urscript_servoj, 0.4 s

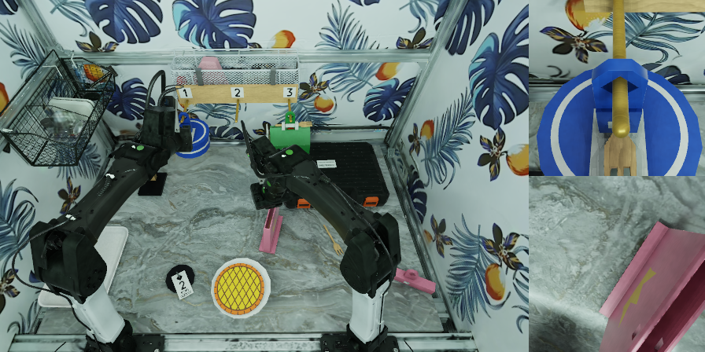R joints 36 108 106 -72 1 18, 339 -66 190, 20 16 -97, 30 -95 -9, 0. L joints -11 102 97 -25 -15 -8, 519 188 295, 87 0 -50, 0 -100 0, 48. Camera -127 -58 898, 63 0 -78, -1 -100 0
servoj([0.6235, 1.8852, 1.8435, -1.2550, 0.0156, 0.3120]) # right
rq_move(255) # right
servoj([-0.1951, 1.7889, 1.6892, -0.4317, -0.2617, -0.1396]) # left
rq_move(125) # left

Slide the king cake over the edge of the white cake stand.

servoj([0.6328, 1.7746, 1.7449, -1.1636, -0.1727, -0.0691]) # right
rq_move(254) # right
rq_move(123) # left
